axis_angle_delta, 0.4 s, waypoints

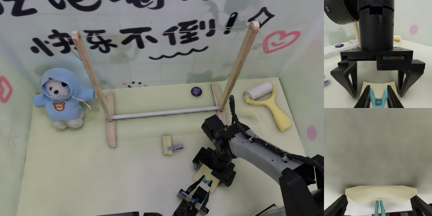R 171 -177 15, -27 23 -94, -64 -76 0, 93. L 145 -158 60, 76 -65 -10, -65 -76 -1, 26. Camera 32 -18 852, 43 -2 -90, -7 -100 -1

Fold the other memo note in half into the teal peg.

right position: -0.1 -0.1 -0.1; rotation: -0.99 -0.02 -0.16 0.5; gripper: 7.0
left position: -0.1 0.1 -0.4; rotation: 0.24 0.17 -0.95 0.3; gripper: 2.4
